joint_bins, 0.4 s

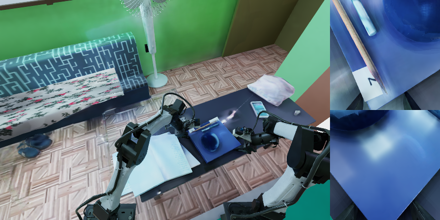R joints -22 111 63 -46 -38 -94, 329 -328 16, 20 60 -78, 95 -32 -1, 67. L joints -34 140 115 -46 31 55, 399 -64 21, -6 -57 -82, -100 8 2, 49. Camera -40 50 802, 62 2 -79, -1 -100 -3

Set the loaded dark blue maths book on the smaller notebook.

125 127 126 126 126 126 150 130 126 128 125 128 131 101
